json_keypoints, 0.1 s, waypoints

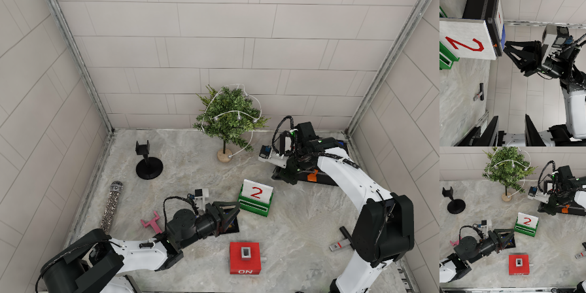R 377 -148 174, 23 41 -88, -93 37 -7, 19. L 237 -3 198, 53 -84 -6, 7 -3 100, 30. Camera -129 54 922, 65 -1 -76, 0 -100 1
{"right": {"points": [349.1, -197.2, 279.2, 395.0, -154.7, 175.0, 358.9, -140.4, 172.2]}, "left": {"points": [173.2, 97.7, 205.7, 239.1, -4.1, 223.2, 235.4, -2.8, 173.3]}}

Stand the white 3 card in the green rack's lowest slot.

{"right": {"points": [386.9, -247.5, 278.6, 426.0, -214.3, 169.7, 407.6, -206.9, 167.2]}, "left": {"points": [173.1, 97.1, 205.2, 238.9, -4.8, 223.6, 235.4, -3.5, 172.7]}}
